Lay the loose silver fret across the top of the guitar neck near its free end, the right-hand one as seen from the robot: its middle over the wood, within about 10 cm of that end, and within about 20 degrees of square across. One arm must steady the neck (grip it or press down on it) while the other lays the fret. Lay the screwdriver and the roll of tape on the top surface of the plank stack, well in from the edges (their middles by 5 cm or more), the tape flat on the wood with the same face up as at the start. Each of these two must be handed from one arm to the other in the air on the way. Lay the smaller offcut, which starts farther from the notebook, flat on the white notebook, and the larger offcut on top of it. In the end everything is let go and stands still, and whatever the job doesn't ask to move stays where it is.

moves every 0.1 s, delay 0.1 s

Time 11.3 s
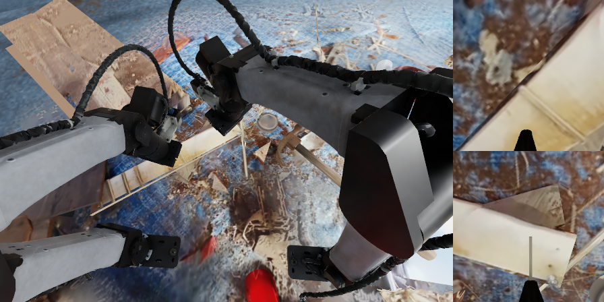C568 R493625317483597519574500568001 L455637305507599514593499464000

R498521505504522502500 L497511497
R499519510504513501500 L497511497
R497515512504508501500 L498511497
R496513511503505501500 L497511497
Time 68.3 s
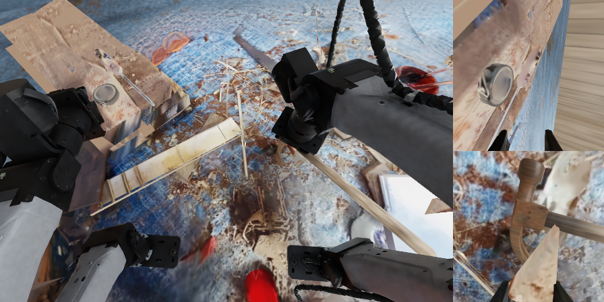C568 R541616301511598516580501440036 L416590320475541588493409540032

R579483470498528500490
R578490466498527500490
R576493465499526500490
R574494466500525500490
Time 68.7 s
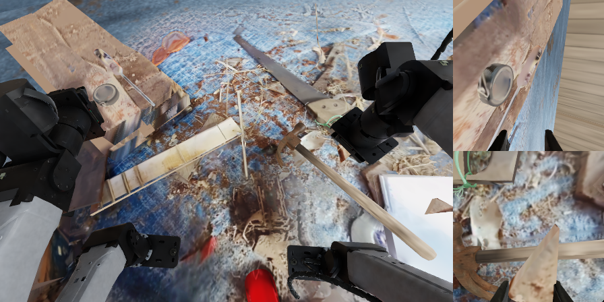C568 R572613291517598507548498412036 L416590320475541588493409540032

R572495467501525501490
R571495465501526501490
R570495465502526501490
R566495467503525500490
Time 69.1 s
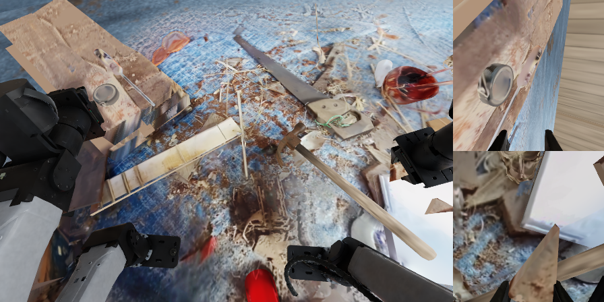C568 R594613279518598499518496402036 L416590320475541588493409540032

R566494470504524499490
R555501478505519498490
R545509485505515498490
R529517495505507498490
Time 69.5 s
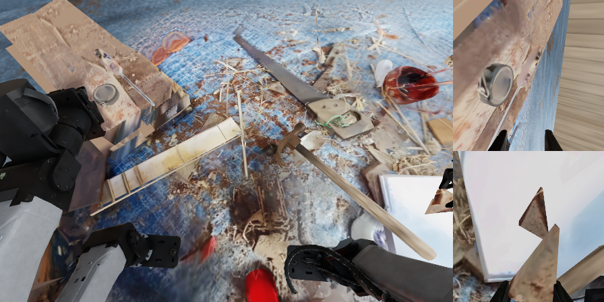C568 R613617267516598493488495401036 L416590320475541588493409540032

R518521503505502497490
R510517506505499498490
R507512508505499498490
R508507508505499498490
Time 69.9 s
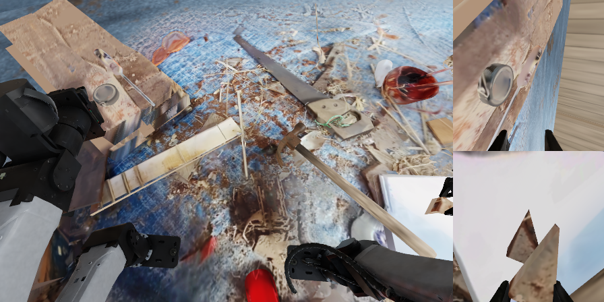C568 R614623267516598493487495401036 L416590320475541588493409540032

R507506508505499498490
R505507507504499499490
R504508506504499499490
R504505506503499499490
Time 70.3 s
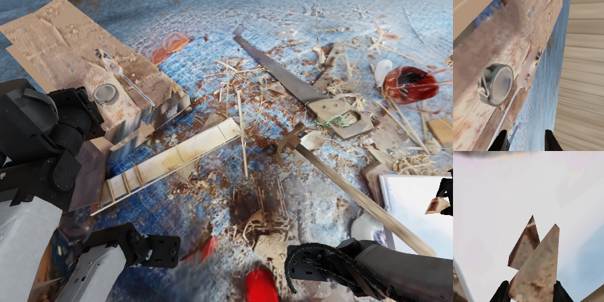C568 R615626267517598494487496401036 L416590320475541588493409540032

R504501506503499499490
R504499506503499500490
R504499506503499500490
R504499506503499500490
R504499506503499499490
R504499506503499500490
R504499506503499500490
R505499505503499499490
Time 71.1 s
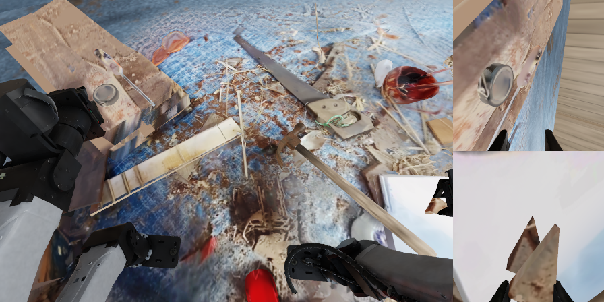C568 R615626267517598493487496401036 L416590320475541588493409540032

R504499505503499499490
R504499505503499499490
R504499505503499499490
R504496504503499499490
R503493503503500498490
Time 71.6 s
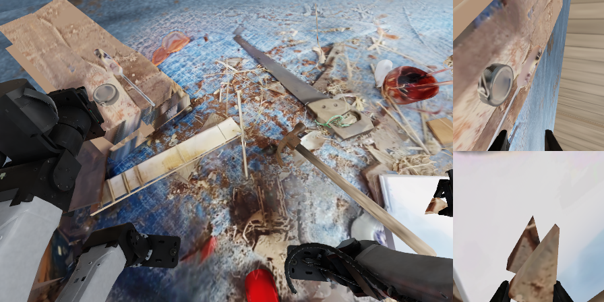C568 R615626267516598494487496401036 L416590320475541588493409540032

R505493504503500498490
R508494506502500498490
R508495506
R507498505
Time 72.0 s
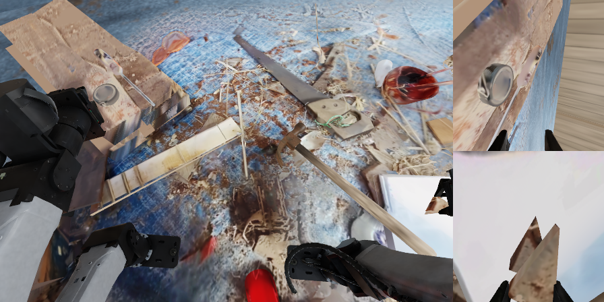C568 R616626268516599495487497401036 L416590320475541588493409540032

R504498502
R503498502
R503498502
R503498502
R503498502
R503498502
R503498502
R503498502
R502498502
R502498501
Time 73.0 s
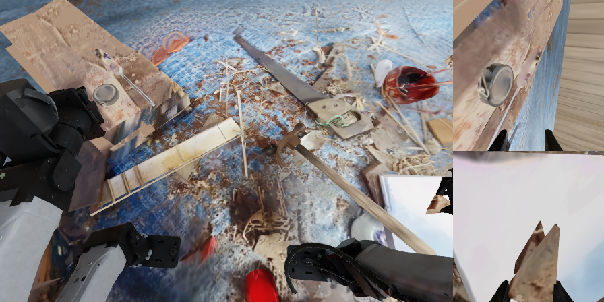C568 R616626268517598496487498401036 L416590320475541588493409540032

hold
R499499499
R498499498
R498499498
